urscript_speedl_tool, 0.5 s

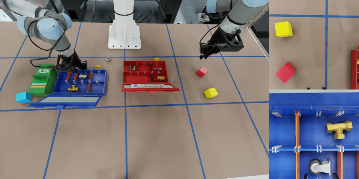R -315 622 405, 0 100 1, -100 0 -2, 47. L 418 486 439, 0 100 0, -100 0 -4, 24. Camera 704, 4 91 42, 100 -5 0

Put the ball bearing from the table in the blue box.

speedl(in_tool([-0.023, -0.026, 0.004, 0.00, 0.00, 0.00]), a=5) # right
rq_move(120) # right
speedl(in_tool([0.000, 0.000, 0.000, 0.00, 0.00, 0.00]), a=5) # left
rq_move(187) # left
